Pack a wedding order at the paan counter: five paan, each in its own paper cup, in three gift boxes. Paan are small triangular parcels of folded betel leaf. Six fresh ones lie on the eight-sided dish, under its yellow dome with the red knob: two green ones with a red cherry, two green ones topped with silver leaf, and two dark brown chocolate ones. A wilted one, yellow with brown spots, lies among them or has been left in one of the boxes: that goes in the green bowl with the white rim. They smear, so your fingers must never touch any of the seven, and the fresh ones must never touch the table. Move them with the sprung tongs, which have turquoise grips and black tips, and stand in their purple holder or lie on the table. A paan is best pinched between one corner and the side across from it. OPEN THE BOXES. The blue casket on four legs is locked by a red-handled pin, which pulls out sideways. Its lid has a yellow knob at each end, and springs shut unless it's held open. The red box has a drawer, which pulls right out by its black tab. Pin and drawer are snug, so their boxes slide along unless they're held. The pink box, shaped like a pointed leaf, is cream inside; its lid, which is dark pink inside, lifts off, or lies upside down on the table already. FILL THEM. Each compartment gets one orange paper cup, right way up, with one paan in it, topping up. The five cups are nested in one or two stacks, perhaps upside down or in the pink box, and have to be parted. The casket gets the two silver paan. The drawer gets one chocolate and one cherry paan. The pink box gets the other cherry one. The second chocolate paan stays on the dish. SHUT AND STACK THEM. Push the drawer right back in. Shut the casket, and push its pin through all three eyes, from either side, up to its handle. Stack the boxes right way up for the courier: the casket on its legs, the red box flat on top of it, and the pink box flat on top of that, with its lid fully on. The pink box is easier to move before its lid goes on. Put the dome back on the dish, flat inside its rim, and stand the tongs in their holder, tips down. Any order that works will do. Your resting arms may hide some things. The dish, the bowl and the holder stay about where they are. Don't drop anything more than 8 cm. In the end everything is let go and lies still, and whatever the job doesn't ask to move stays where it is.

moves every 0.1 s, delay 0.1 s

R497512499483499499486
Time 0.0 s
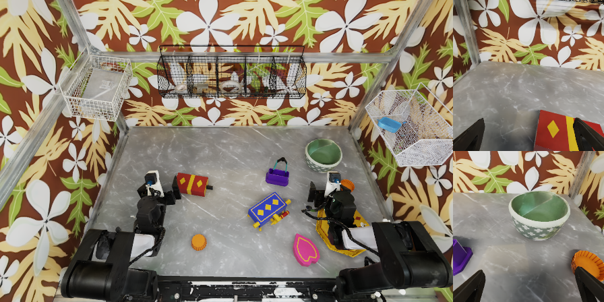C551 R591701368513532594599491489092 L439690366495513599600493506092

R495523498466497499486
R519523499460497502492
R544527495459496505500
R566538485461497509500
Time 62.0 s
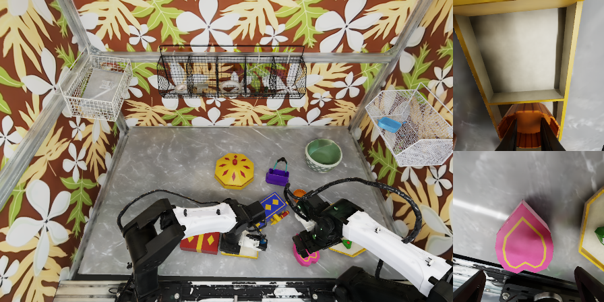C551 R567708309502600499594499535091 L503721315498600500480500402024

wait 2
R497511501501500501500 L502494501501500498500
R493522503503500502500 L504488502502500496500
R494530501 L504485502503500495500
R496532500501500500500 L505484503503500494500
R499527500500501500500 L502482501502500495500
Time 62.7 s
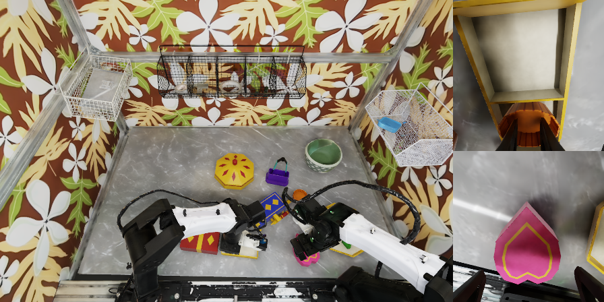C551 R566713308502600499593499537091 L503720315499600501480501402024

R500524499500502500500 L499483499501500497500
R501517498 L500478500499500500500
R501511499 L502471501498500504500
R500506500 L505473502498500502500
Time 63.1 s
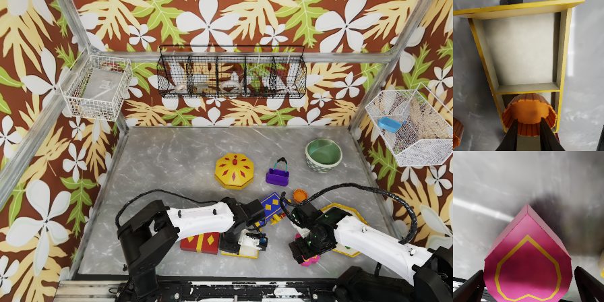C551 R566719308502600498593498537091 L503717315500600502480501402024

R501506499 L503482501
R501505498500501500495 L495496496497500503500
R502505497499501499495 L493499495497500504500
R502504498499501499490 L496499497
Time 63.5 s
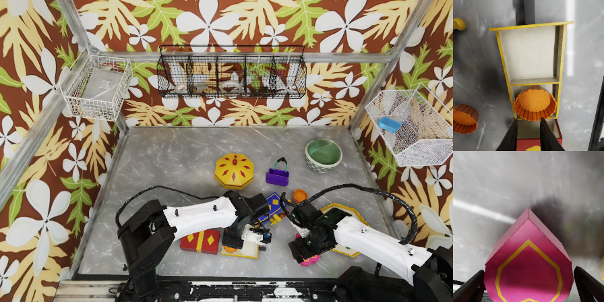C551 R566719308502600499593499536088 L505711316499600502481501402024

R501503499499501500490 L499498498
R501502499500501500490 L502497500
R500501499500500500490 L503497501
R500500500500500500490 L503499500
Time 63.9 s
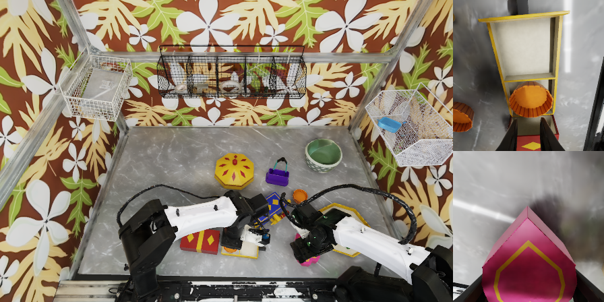C551 R566720308502600499593498536077 L504711316497600500481500402024

R500500500500500500495
R500500500500500500495
R500500500500500500495
R499494501501500501505
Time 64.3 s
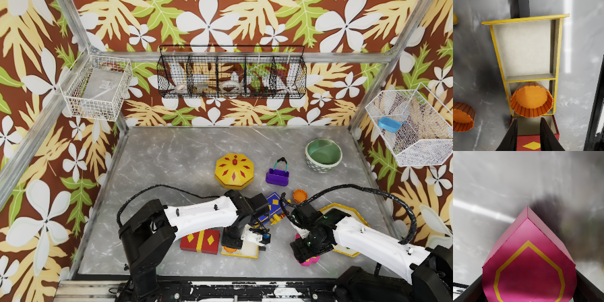C551 R566720308502600499593498536077 L504711316497600500481500402024

R498489503502500501500
R499487501
R500486500500500500500
R500483499
R500481499499500499500
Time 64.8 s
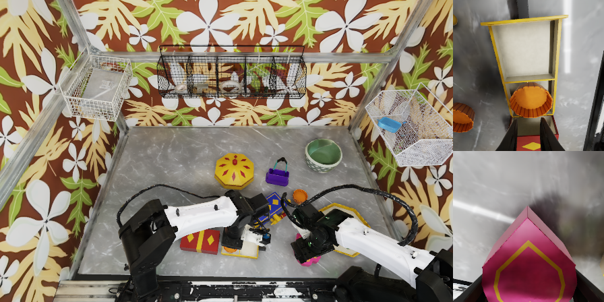C551 R566719307502600499594499535077 L504711315497600500481499402024

R499478501
R498476503501499500500
R498481504
R498486503
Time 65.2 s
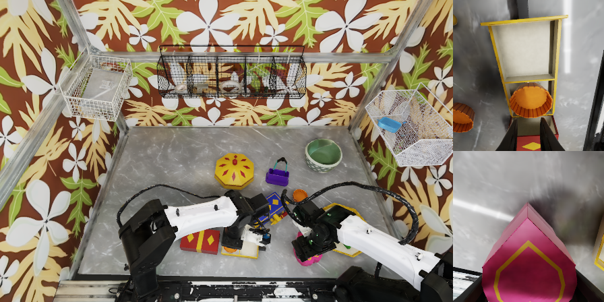C551 R566714307502600499594498535077 L504711315497600500481499402024

R499490501
R499491502
R498491503
R498491504
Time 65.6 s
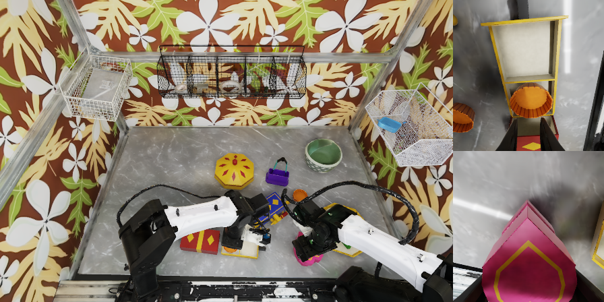C551 R566713307503600498594498535077 L504711315498600500481499402024

R498493504
R499496502
hold
hold
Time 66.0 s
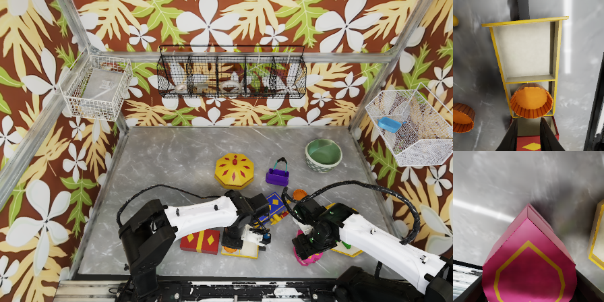C551 R565712308502600499594499535077 L504711316498600500481500402024

hold
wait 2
R507493514500497501500 L496496514500489500500
R514487527499493500500 L492492528500478500500
R523486546500491500500 L491490544500468500500
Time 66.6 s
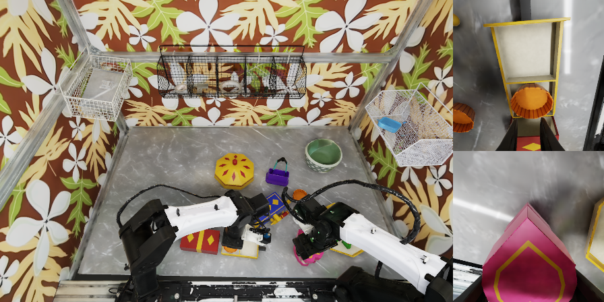C551 R567710310502600499593498536077 L504711317498600500484500401024

R528489555499488500500 L488491554500461500500
R532496560499486500500 L487498556500458500500
R533499563499484500500 L486505556499457500500
R533503565500483501500 L487507544499465500500
